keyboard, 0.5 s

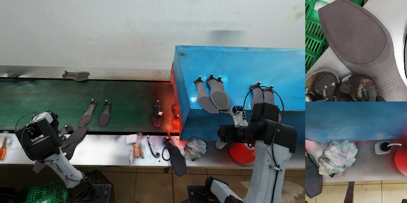R 360 542 294, 1 88 47, 100 0 -4, 92. L -581 798 327, -31 88 -35, -66 7 75, 41. Camera 856, 2 75 67, 100 -2 0

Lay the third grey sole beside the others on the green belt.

L> f1 s1 x3
